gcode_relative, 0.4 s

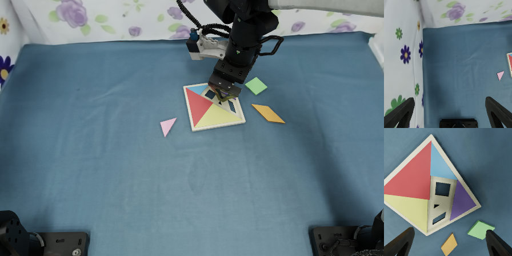R 350 -78 62, 6 3 -100, 89 -46 4, 92. L 277 351 316, 46 -1 -89, -2 -100 0, 94. Camera -5 31 497, 47 -3 -88, -2 -100 3

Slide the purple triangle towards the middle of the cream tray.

T1 G91 G1 X-22.4 Y-11.4 Z-1.0 A-1.4 B-1.2 C14.8 S93.3
